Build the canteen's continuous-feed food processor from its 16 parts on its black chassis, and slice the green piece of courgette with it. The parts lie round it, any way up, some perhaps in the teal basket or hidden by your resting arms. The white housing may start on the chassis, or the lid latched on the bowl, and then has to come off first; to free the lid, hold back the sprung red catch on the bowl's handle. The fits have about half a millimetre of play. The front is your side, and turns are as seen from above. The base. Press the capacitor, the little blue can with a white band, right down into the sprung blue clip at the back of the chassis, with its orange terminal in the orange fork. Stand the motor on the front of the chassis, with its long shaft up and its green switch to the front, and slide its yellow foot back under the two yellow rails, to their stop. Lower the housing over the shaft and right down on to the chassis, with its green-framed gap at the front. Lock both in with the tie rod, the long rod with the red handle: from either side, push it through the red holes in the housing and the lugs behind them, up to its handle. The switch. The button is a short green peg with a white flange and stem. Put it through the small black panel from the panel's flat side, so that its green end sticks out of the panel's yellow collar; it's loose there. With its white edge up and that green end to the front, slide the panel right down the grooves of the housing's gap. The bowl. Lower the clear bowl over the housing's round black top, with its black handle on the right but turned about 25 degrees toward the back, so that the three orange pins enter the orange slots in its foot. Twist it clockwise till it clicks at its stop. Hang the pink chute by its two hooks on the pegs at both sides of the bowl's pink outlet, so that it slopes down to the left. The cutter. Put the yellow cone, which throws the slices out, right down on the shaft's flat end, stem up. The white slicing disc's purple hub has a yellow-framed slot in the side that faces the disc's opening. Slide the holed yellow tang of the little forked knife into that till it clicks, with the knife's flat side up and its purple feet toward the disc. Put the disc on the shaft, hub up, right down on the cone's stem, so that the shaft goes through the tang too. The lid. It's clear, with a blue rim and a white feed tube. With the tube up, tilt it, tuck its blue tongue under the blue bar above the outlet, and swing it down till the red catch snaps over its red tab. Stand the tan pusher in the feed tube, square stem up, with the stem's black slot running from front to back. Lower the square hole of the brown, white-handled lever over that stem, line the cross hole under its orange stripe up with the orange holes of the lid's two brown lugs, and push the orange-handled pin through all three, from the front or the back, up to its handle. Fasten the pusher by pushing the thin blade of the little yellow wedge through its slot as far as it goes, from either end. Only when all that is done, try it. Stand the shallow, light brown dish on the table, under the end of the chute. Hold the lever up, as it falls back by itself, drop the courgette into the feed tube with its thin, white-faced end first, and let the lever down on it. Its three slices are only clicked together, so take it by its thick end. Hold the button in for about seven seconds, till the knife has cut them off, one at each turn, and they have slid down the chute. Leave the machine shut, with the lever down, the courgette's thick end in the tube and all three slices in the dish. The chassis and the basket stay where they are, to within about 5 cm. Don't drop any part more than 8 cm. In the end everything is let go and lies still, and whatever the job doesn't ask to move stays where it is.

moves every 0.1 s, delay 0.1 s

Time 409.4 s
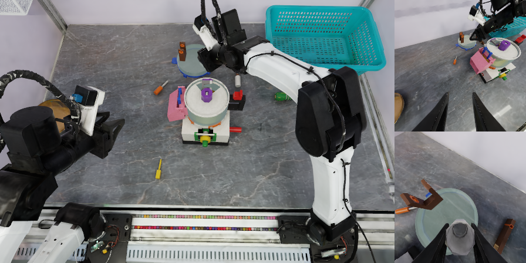C567 R499653383456570556578499562038 L444624314537555575590500456041

R501508499
R501508499
R501508499
R501508499
R501506499
R501503499
hold
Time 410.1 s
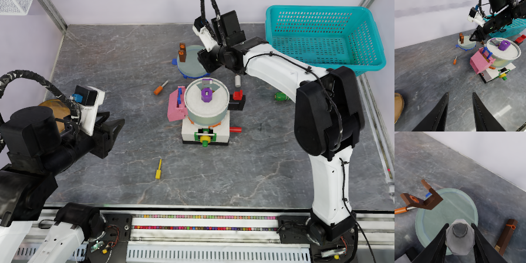C567 R499655384456571556578499562038 L444624314537555575590500456041

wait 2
R501486497499499499490
R502471495499499498490
R502460494499499497490
R502445492501499497490
R502437487502499497490
R504435481501499497490
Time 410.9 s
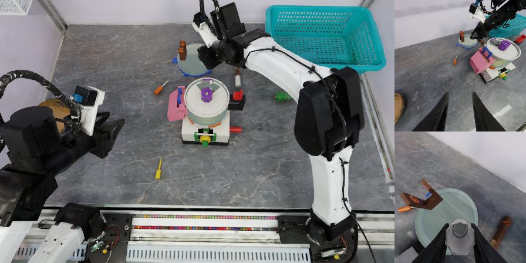C567 R499650383459574553578499562038 L444624313537555575590500456041

R506431475501498497490
R508427473503498497490
R510428470503499497490
R511432467503499496490
R512436464502499496490
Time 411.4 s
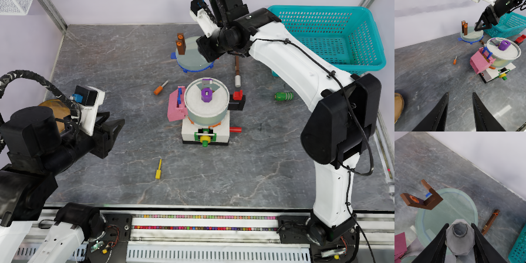C567 R500634376462577552578496563038 L444624313536555575590500456041

R513441462502499496490
R515444459502499496490
R516446457502499496490
R516448457502499496490
R517453455502499495490
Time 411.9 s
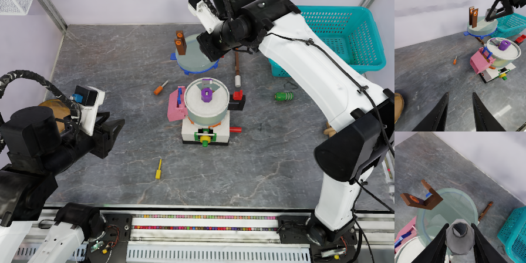C567 R502620363465579551576492564038 L444624313536555575590500456041

R518457453502500495490
R519461452502500495490
R520472451501500494490
R521485453500501493490
R521495459499501492490
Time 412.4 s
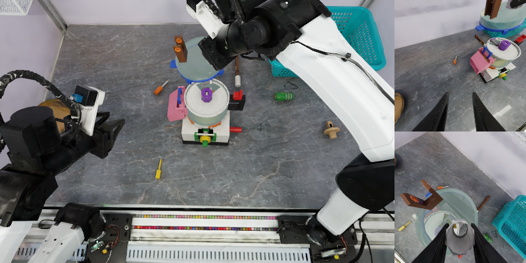C567 R504608348467579551573487567038 L444624313536555575590500456041

R519499466499502493490
R516496478500502495490
R514498485501502496490
R513499489501502497490
R511501489502501497490
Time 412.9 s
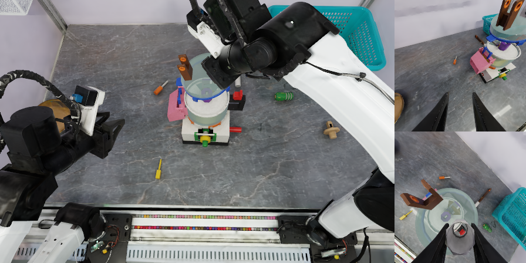C567 R507611338473583549572483567038 L444624313536555575590500456041

R508498491
R507494493503501500490
R507492494504501500490
R507492494504501500490
R507493494504501500490
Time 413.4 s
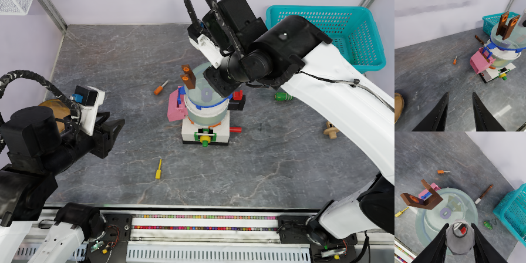C567 R508616336476585548571481568038 L444624313536555575590500456041

R506491495503501501490
R506488496503501501490
R506487497503501501490
R506487496503501501490
R506487496503501501490
R506487496503501501490
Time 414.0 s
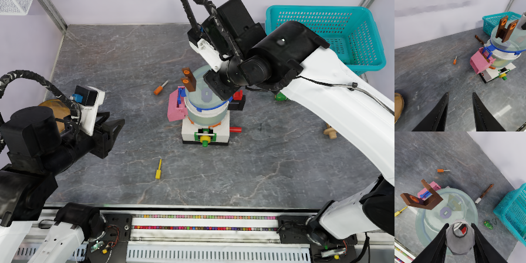C567 R508617336477584548571481568038 L444624313536555575590500456041

R505488496
R504493497
R503499499
R501503499
R501504499
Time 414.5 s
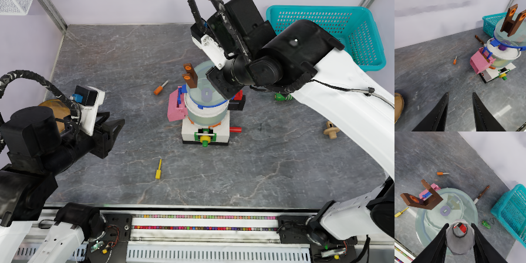C567 R509613335476582552572480567038 L444624313536555575590500456041

R501504499
R501504500
R500503500
R500503500
R500503500
R499502501
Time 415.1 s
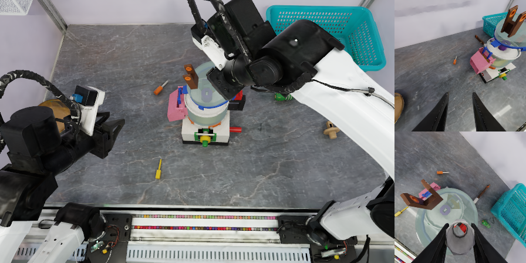C567 R510613335476583551572479567038 L444624313536555575590500456041

R499502501
R499502501
R499502501
R499502501
R499502501
R499502501
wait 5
R500502500501499500490
R500505500
R500506500
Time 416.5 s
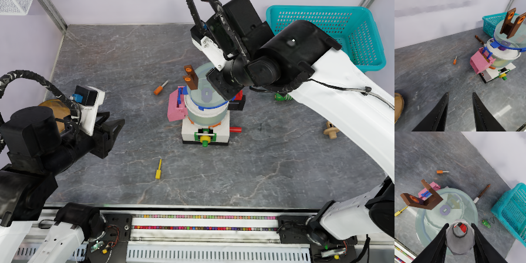C567 R510614335477583550571479567038 L444624314536555575590500456041

R499504500502498500490
R498501501503497500490
R497498501504497501490
R497498501504498501490
R498500499503498501490
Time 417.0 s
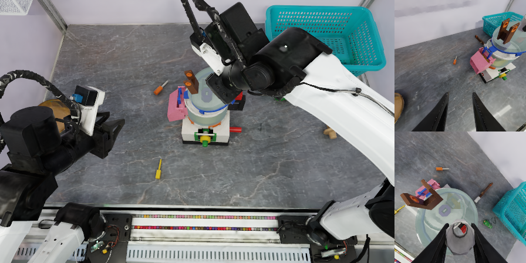C567 R509618335478584550571479567038 L444624314536555575590500456041

R500499498
R501498497
R503497496
R503496496
R503496496
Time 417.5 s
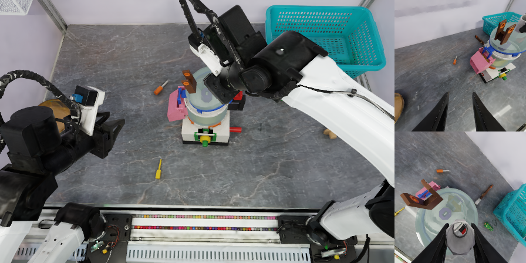C567 R508619336476583551571479568038 L444624314536555575590500456041

R503496496
R503496496
R503497496
R503497498
R502498499
R501498500
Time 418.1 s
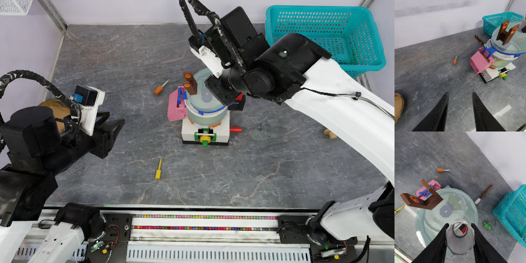C567 R509619334476583551569478569038 L444624314537555575590500456041

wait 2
R499499500
R498500500
R497500500
R496501500
R494501501
R493502501
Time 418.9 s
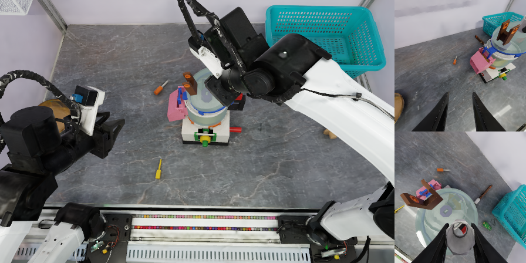C567 R509618334477583551569477569038 L444624314537555575590500456041

R491502502
R490502503
R490502504
R489503505
R490503505
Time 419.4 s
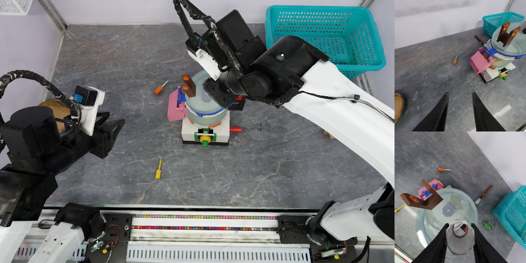C567 R508618333477583551568477569038 L444624314537555575590500456041

R490503506
R490502506
R490502506500502502490
R490502506
R491503506
R491503506
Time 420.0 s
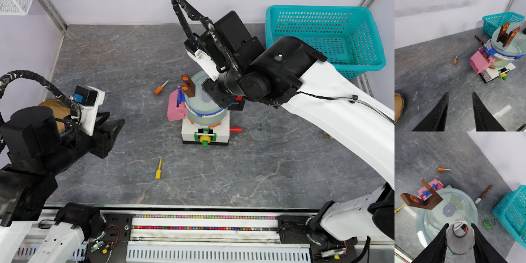C567 R507618333478583551569476569038 L444624314537555575590500456041

R491503506500501503490
R492503506500501503490
R492503506500501503490
R492503506500501503490
R496502506500501503490
